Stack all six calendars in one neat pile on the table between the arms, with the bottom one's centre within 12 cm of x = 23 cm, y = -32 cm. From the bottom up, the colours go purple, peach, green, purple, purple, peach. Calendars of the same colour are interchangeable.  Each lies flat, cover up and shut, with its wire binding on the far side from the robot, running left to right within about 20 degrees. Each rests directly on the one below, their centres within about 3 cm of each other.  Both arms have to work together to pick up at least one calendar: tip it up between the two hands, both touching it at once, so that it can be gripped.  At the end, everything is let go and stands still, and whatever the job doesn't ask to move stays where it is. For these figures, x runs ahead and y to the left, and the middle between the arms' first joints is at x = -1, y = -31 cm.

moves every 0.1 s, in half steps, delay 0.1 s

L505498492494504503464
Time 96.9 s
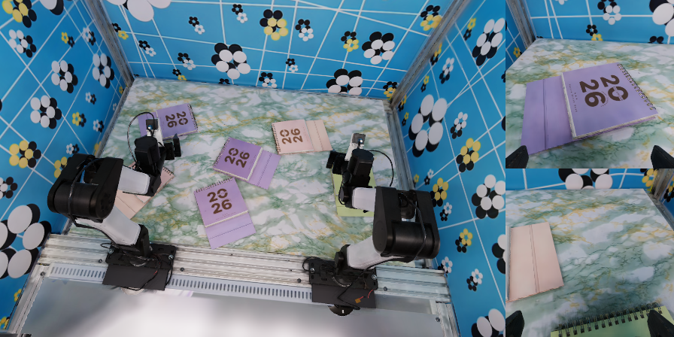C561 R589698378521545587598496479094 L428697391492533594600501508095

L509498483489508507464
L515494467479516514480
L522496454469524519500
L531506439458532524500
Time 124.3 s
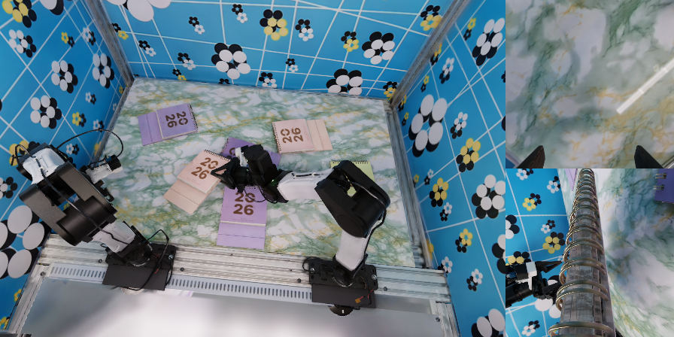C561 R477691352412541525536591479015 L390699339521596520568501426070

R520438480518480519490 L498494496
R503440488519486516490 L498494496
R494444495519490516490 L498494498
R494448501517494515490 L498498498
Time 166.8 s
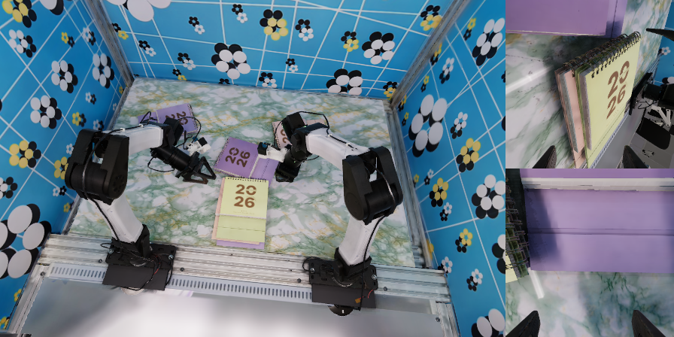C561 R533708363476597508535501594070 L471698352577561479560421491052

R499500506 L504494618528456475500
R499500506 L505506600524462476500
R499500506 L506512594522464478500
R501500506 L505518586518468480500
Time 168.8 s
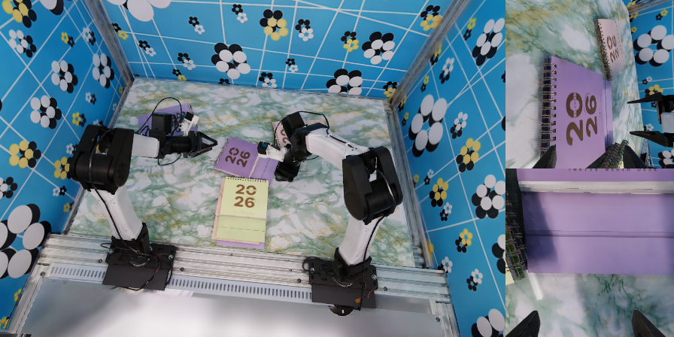C561 R533708364476597509535500594070 L472701384587542527547413483052

L497512494494498501500
L498504496
L498504498
hold
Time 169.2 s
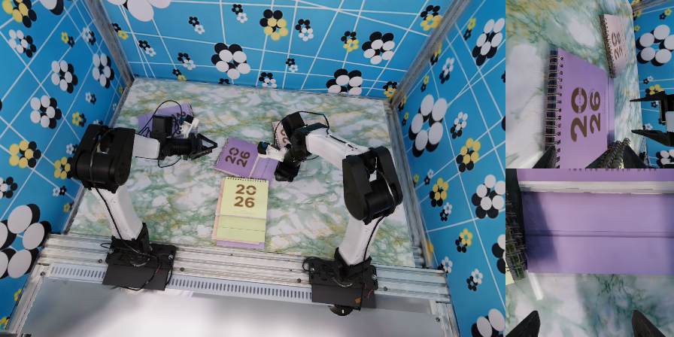C561 R533708364476597509535500594070 L472702383587543527547413486052

hold
hold
R493482507503500506488 L470484505498492502500
R487462515505500514488 L440464507498486502500
R471438531511500531493 L412472510498480502500
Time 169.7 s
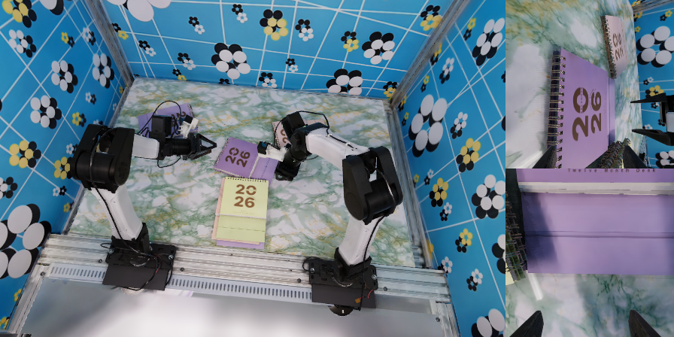C561 R533707365475596510535499594062 L470702384586543528548413488052

R457422538516500547500 L404480508502478502500
R446436547521500560500 L428506500502486500500
R437446556526500568500 L451524492500492500500
R434476554528498568500 L481516492
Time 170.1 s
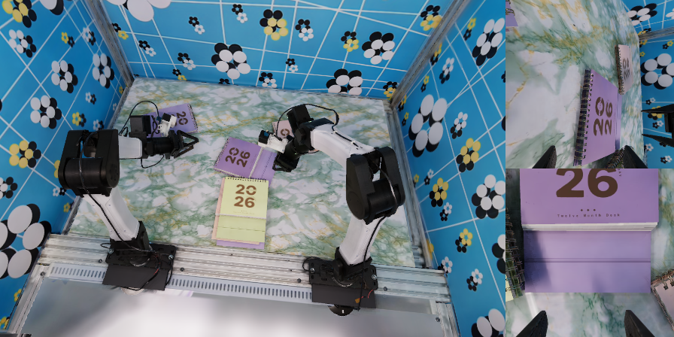C561 R528701371459590516537500593058 L455701387580544540550413496052

R436504548526498564500 L497508494
R443526541521496556500 L504500496504504498500
R449540539518496549500 L506494497506504497500
R464522527515498535500 L506496497504504498500
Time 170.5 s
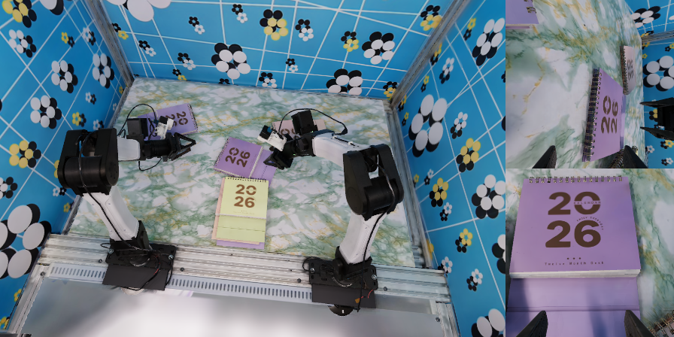C561 R521705378437574525538501593058 L453703386580544541550413497052

R475496518512498525500 L504496498
R483496512512498517500 L504496498
R489516507507498513500 L504496498
R494536499503498510500 L504496498
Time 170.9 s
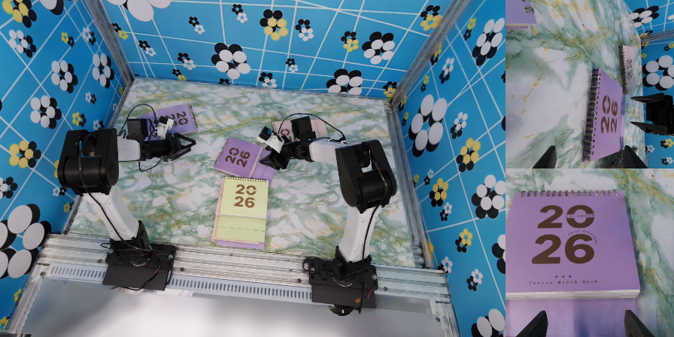C561 R518709381430566528538500593058 L453703386580544541549413496052

R497548492499498506500 L504496498
R497540492501498506500 L504496500
R496528496503498506500
R490522497503498506500
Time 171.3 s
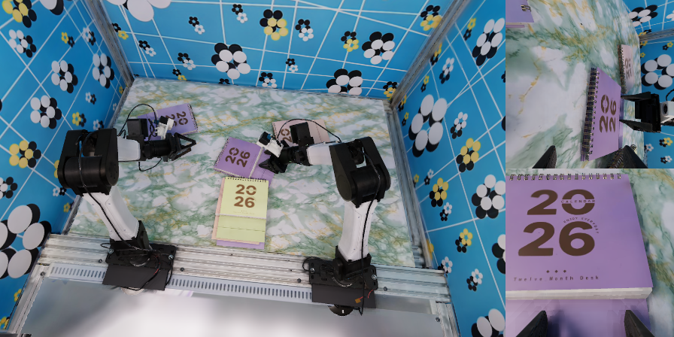C561 R518716381430565528537500593058 L453703386581543540549413496052

R486522495
R478522496
R474522500
R450520506496488500500
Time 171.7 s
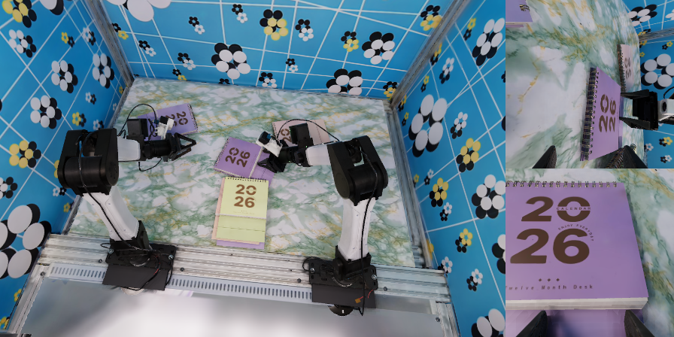C561 R516716383428562530537499593058 L454703386581543540549413495052

R433520510496476498500
R417520511494470497500
R410522506494468497500
R419524495490472497500
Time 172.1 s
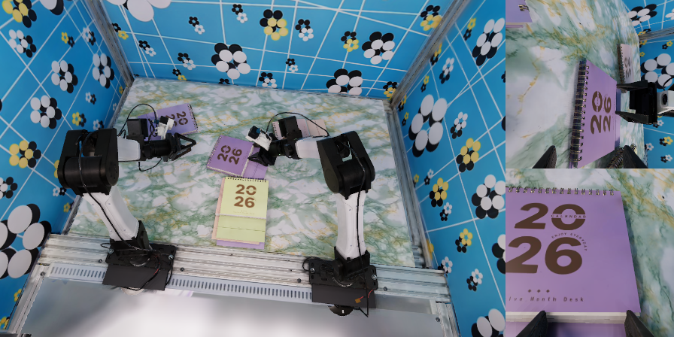C561 R506716390425561525529497596058 L454703386581543540549413495052

R431526490490478497500
R458524480488484497500
R478524474488490495500
R494508472488494495500
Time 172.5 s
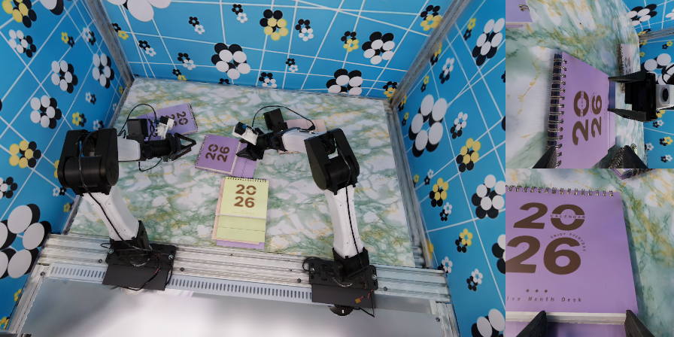C561 R496716393423561518520496598058 L454703386581543540549413495052

R498494474490494497500
R510476473490494497500
R520458474494496499500
R524440476496496498500
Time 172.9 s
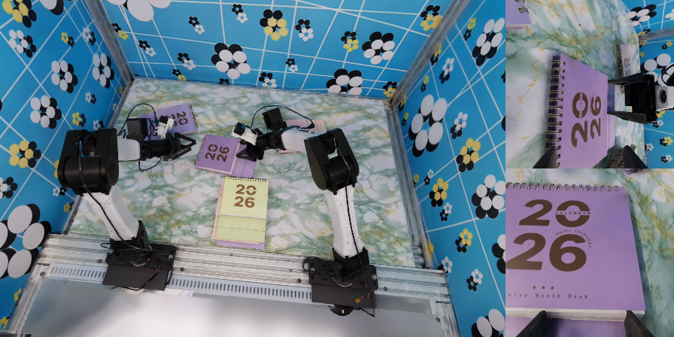C561 R496716391424563515519500598058 L454702386581543540549413495052

R526420478
R538432473497496486512
R545454464495498468512
R560476451491500447507
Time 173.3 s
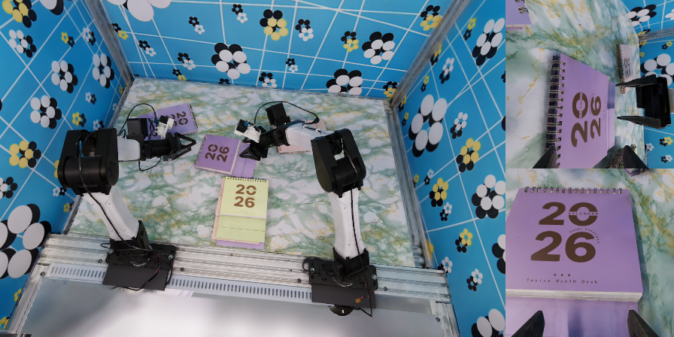C561 R500710389427567513519502598066 L454702386581543540549413495052

R573490441488500429500
R577492437487500425500
R575492435488500427500
R567492442489500439500
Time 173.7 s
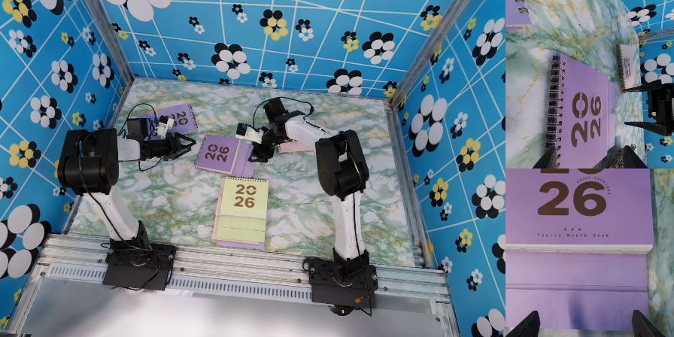C561 R509710383451587509521501598070 L454702386581543540549413495052

R560488453492500449500
R541482468495500468500
R526478480498498482500
R515476485501498492500
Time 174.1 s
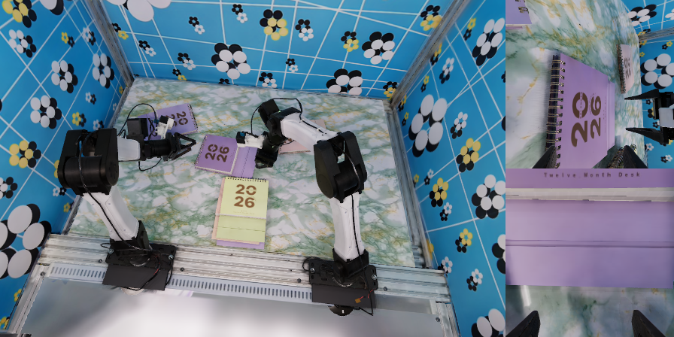C561 R516711378472596505521501598070 L454702386581543540549413495052

R507474489
R501472492
R499472492
R499472492
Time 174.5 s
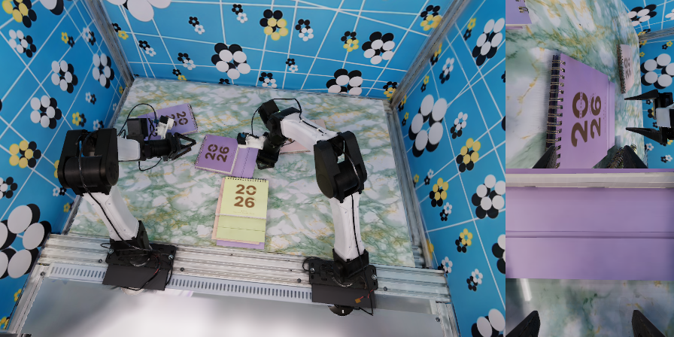C561 R517711378475597505522501598070 L454702386581543540549413495052

R499472492
R499472492
R497474492
R499480492
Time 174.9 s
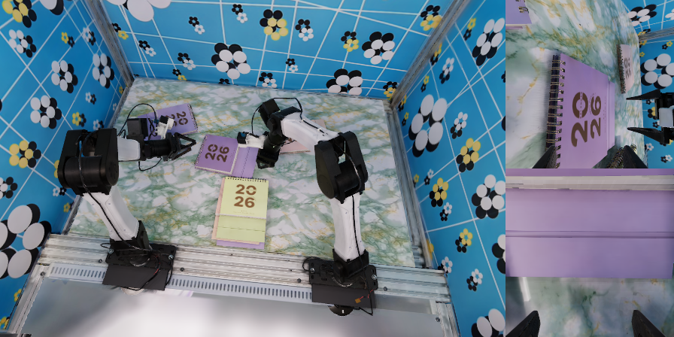C561 R517710378475597506522500598070 L454702386581543540549413495052

R499484490
R499484492
R499484492
R499484492
R499484492
R499484492
R499486492
R499490494
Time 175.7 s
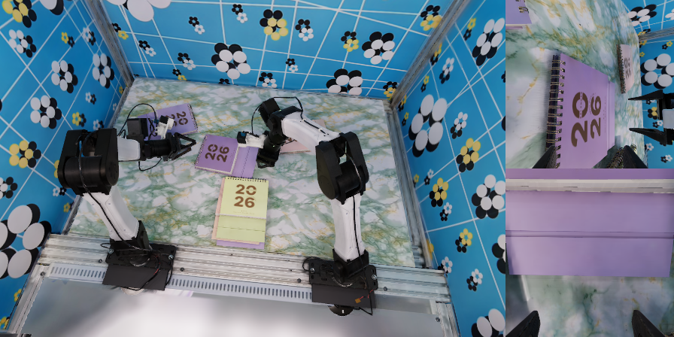C561 R517708378474596506521499598070 L454702386581543540549413495052

R501498494
R501506494
R502506496
R502506496
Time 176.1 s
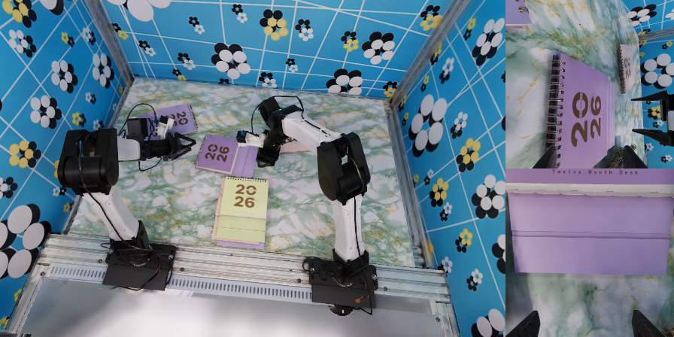C561 R517707377474596506520499598070 L454702386581543540549413495052

R502506496
R502506496
R491530487498504498500 L498522496500504500500
R482556477498506498500 L495544494500508500500
R482566479498506498500 L497558494500508502500
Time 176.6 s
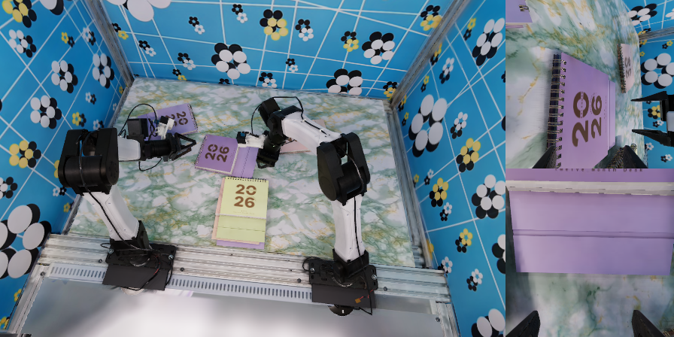C561 R516710375476597505520500598070 L454705385582543538548413496052

R486560495500506502500 L498558496504504502500
R491550515504508504500 L502538498506502501500
R496554518504508502500 L508526495504500502500
R497562510500506500500 L513530485
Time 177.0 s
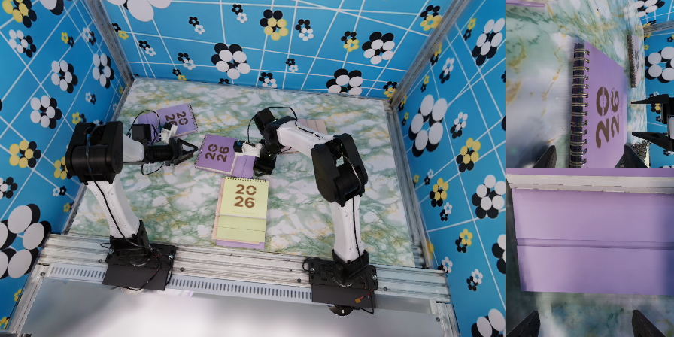C561 R514715373475597506520499598070 L454711385583542536547412494052

R501568506496506498500 L518532478492496505500
R496564502494506497500 L530532471488498503500
R492556501494504497500 L537532469484500503500
R484554501494504499500 L539530468482500502500
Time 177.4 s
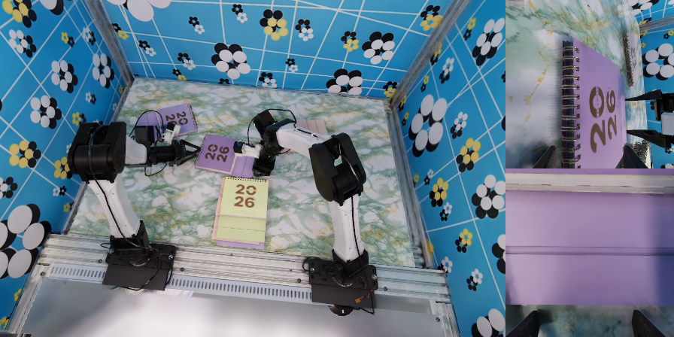C561 R514717374474596507521498598070 L458711384584540536546412490052

R476554504496502502500 L542528470482502500500
R470550507496500504500 L541526468482502496500
R461548509499498508500 L551522465481506494500
R457546510501498510500 L543512464483506485500
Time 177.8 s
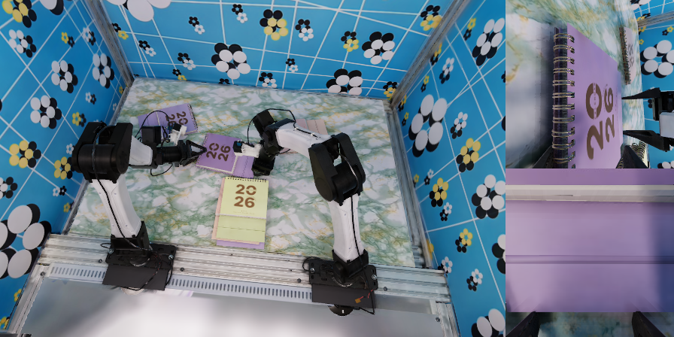C561 R513717374474596507522498597070 L463711384586540533545411491052

R455546508501498510500 L535502465484506479500
R460546505499498510500 L525484468483506471500
R466546505497498508500 L522464472485506463500
R476548502494500505500 L526458476489488471500
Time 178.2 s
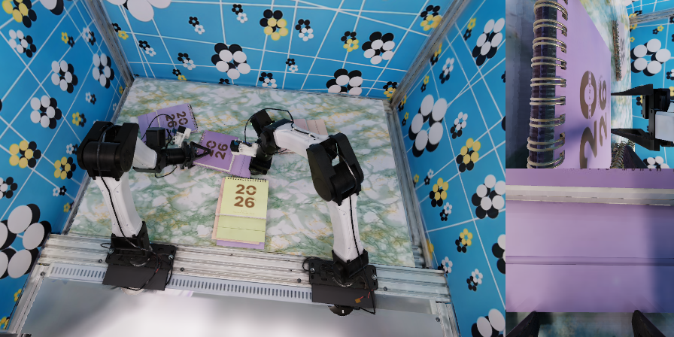C561 R510717375472596509521497598070 L467711381589534530537407496052

R484550499494502503500 L529454483496468482500
R488550499494502501500 L526450498501444494500
R490548497494502499500 L522434518508424503500
R484548499494502499500 L517418531515412507500
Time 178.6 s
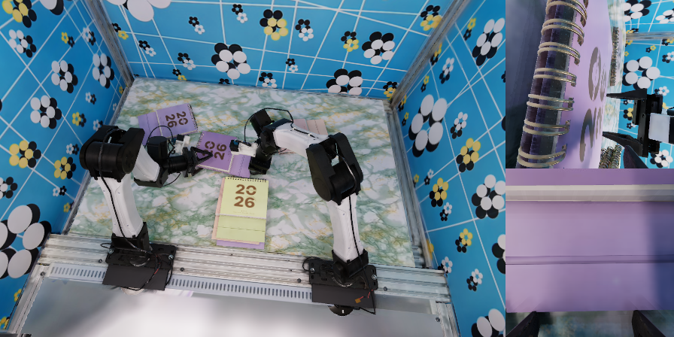C561 R510717376472596509521497598070 L470710377584533542532406511053

R480548500494502501500 L503416536517402509500
R476546500494502501500 L487420539521396512500
R476546500494502501500 L469430539519390516500
R476546498492502501500 L457450534515418513460
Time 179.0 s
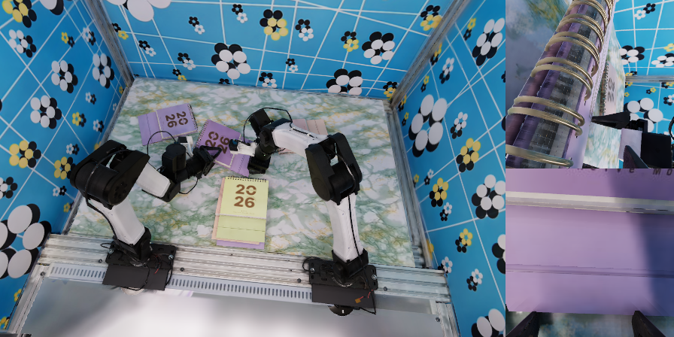C561 R509717376472595510521496598070 L479701377561536570535408517053

R476546498492502501500 L450466530511448507460
R482522496492502501500 L454472530510468499466
R489502491490502499500 L468472525509478493477
R503472488490502499500 L485472511508488495485
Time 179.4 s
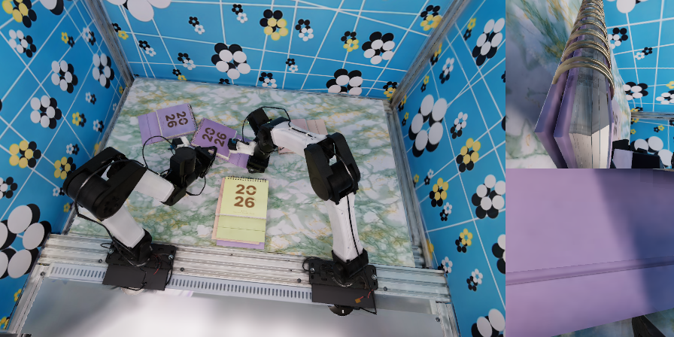C561 R509717377474596510522496598070 L476698380542537583536409522016

R521446488490504497500 L485470507506488497485
R537430485492504499500 L487444507502488480485
R547414486494504501500 L487418509499490462490
R547414492 L495386492499506462490
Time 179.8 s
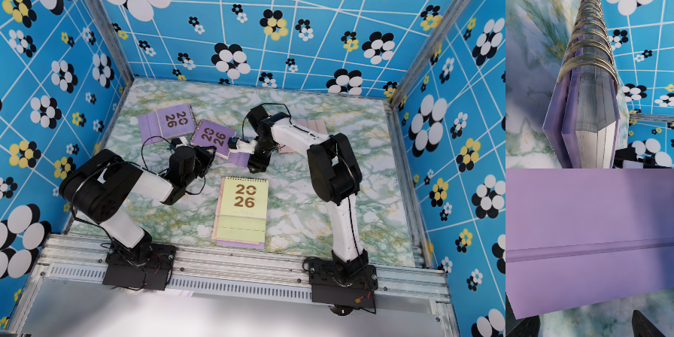C561 R511710374476597506522499598070 L475697379542538582533409525016

R544424494 L502360478501526468490
R568442498500520504500 L515346446500556476490
R595452502503538506500 L523354420496578480490
R619454508505556508500 L531400391491598487490
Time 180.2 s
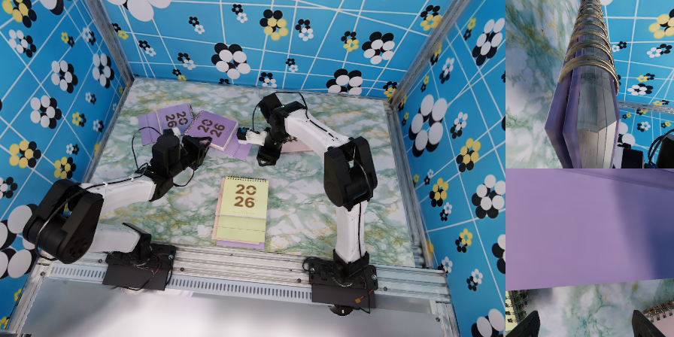C561 R520698374476597509526498596070 L473678376557532576522405524016

R626456517509564509500 L539442370487612491490
R600464523511558509500 L542500358485620491490
R578476521509548507500 L539526352487622487490
R542490520506532505500 L530544365493610485490
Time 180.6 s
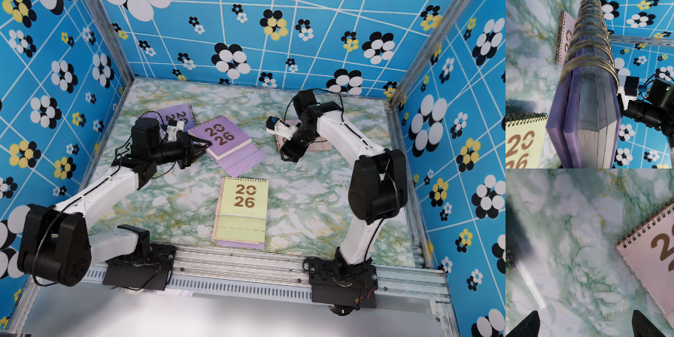C561 R541689374477595521555495583070 L476672359589535530530407521016

R517500517502518504500 L522546382498596480490
R505506512502510502500 L514534406506574479490
R503506512502508502500 L510528425510558479490
R503506512502506502500 L505518441512542479490
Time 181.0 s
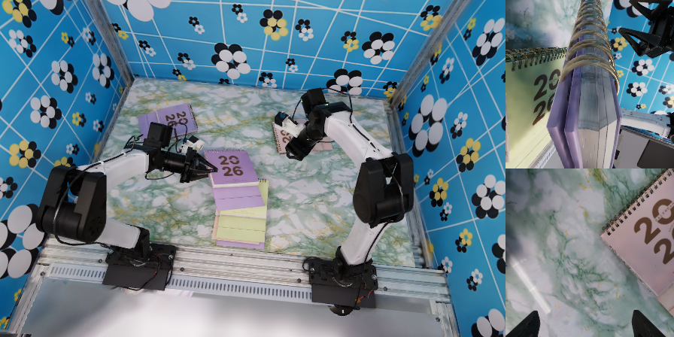C561 R543689375478595522560495580070 L478683347594533493534408517016

R503506512502506502500 L504510455510532481490
R503506512502506502500 L505496467508522481490
R503506512502506502500 L506482477507514483490
R503506512502506502500 L505474486505508484490
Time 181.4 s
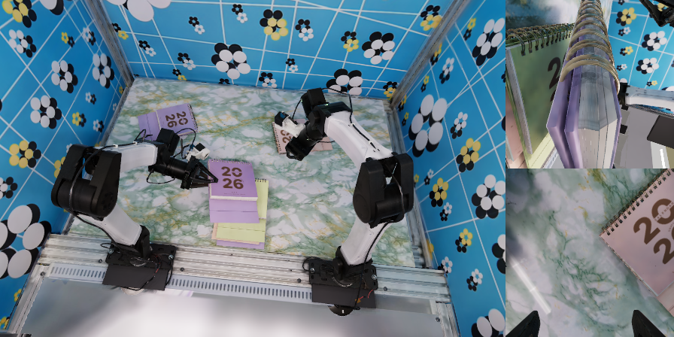C561 R543689375478595522560495580070 L477689343593531480533406509016

R503506510 L505472490503504486490
R503506510 L505474492501504486490
R501506508 L505474492499502488490
R501504508 L505474492497502488490
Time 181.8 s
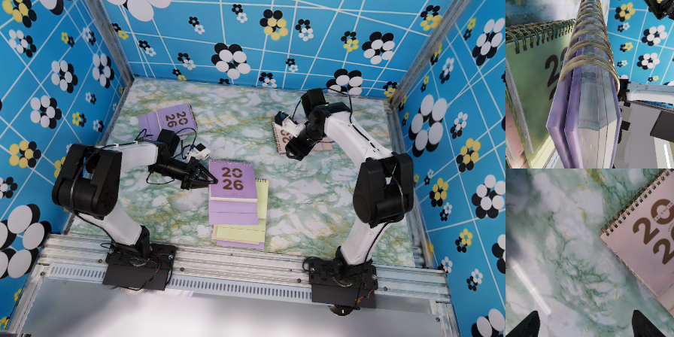C561 R542689375477595523560495580070 L477689342593531479532406506016

R503504508 L505474492497502488490
R503504508 L505476492497502488490
R503504508 L505476492497502488490
R503504508 L505476492497502488490
R503504508 L505474492497502488490
R503504508 L505474492497502488490
R501504508 L505478494499502490490
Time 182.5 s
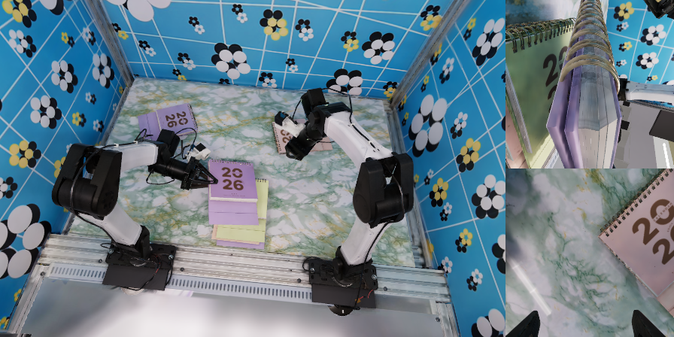C561 R542689375477595523561495579070 L478688342593530479532405507016

R501504508 L505480494499502490490
R501504508 L504480496499502490490
R503504508 L504480496499502490490
R503504508 L504480496499502492490
R503506506 L504482496499500492490
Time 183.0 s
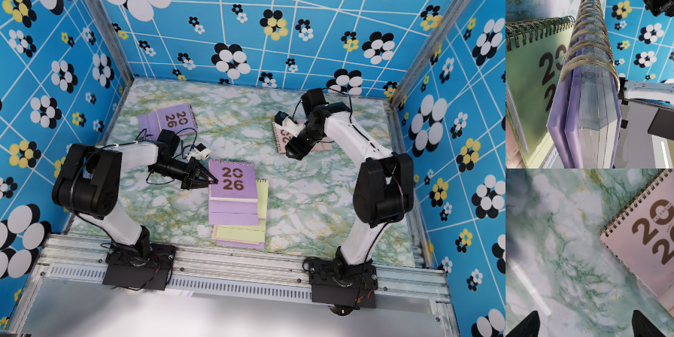C561 R542689376477595523561495579070 L478688342593529478531405506016

R501506506 L504484496499500492490
R500506504 L504484496499500492490
R500506504 L504484496499500492490
R502506504 L503484494497500492490
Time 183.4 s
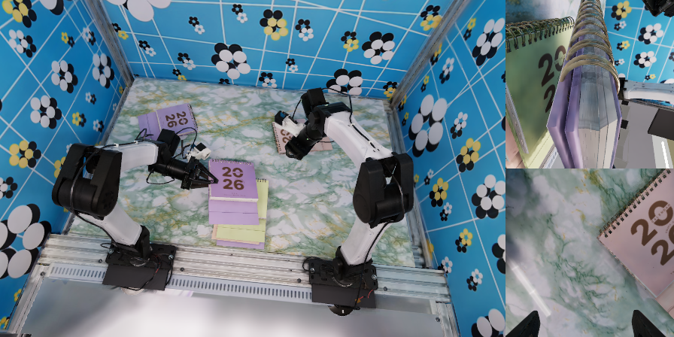C561 R542689376477594524561495579070 L478687342593529478531405506016

R502506504 L501484494497500492490
R502506504 L503484494497502492490
R500506504 L514496477499510492490
R500506504 L527506462501520492490
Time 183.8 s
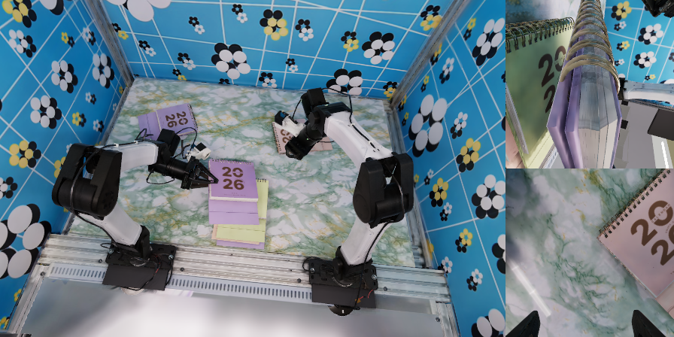C561 R542689376477594524561495579070 L478687342593529478531405506016

R500506502 L536518449501526492490
R502506502 L538524447499528494490
R502506502 L527534466501520492490
R502506502 L519544482501514492490
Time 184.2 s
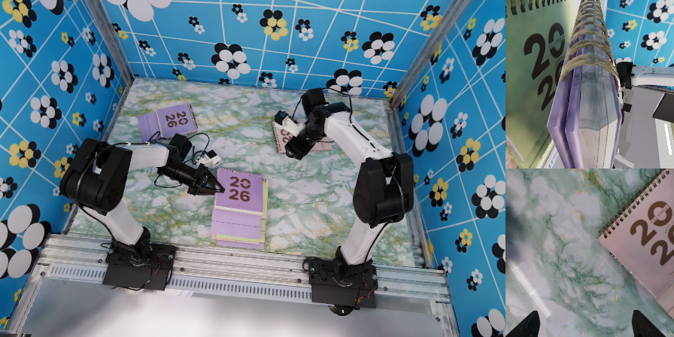C561 R542689376477594524561495579070 L483691335589529466531405502016

R500506502 L509542493501506492490
R500506502 L506532495501502492490
R500506502 L503516494502500502516
R502506502 L503508492501500512516
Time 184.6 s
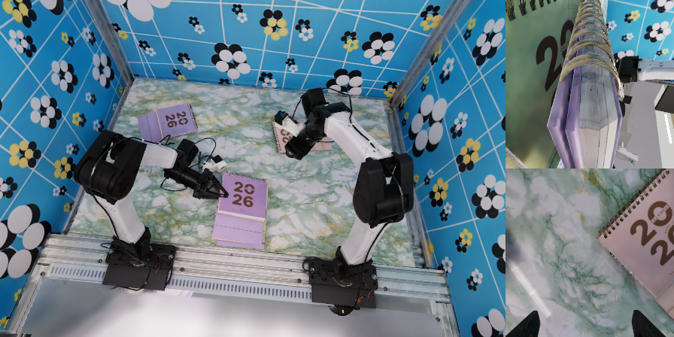C561 R542689376477594524561495579070 L485697335589526462528404499016

R502506502 L503510490501500530530
R502506502 L501512490502500544517
R500506502 L494522495505498554509
R500506500 L484532499503496560500
